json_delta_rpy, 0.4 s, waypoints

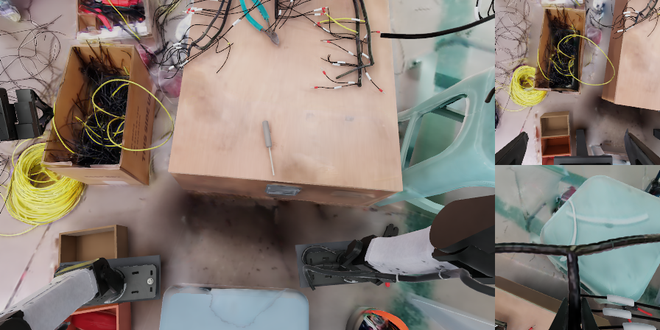R 308 -566 287, 17 -69 -70, -98 -18 -6, 11. L 273 309 312, 47 -2 -88, 0 -100 3, 92. Camera 51 -15 731, 28 -5 -96, -7 -100 3

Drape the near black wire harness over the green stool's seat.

{"right": {"position": {"x": -5.3, "y": -54.0, "z": -24.1}, "rotation": {"roll": 1.3, "pitch": 0.8, "yaw": -8.8}, "grip": 0.00}, "left": {"position": {"x": 0.2, "y": 0.0, "z": 0.2}, "rotation": {"roll": 0.0, "pitch": -0.1, "yaw": 0.0}}}
